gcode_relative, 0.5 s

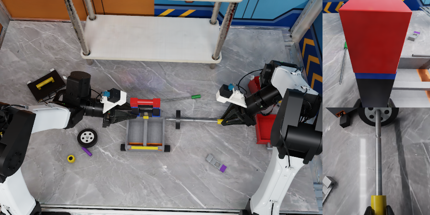R 324 -258 47, -23 69 -68, 93 -5 -36, 16. L 329 39 80, 2 -96 -27, -100 -1 -4, 26. Camera -43 -40 890, 43 -1 -90, 2 -100 2

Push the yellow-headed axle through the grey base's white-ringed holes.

T1 G91 G1 X1.5 Y-14.7 Z0.9 A-1.9 B-0.7 C-1.1 S1.5
T2 G91 G1 X-0.1 Y0.6 Z0.1 A0.6 B-0.3 C0.8 S13.3
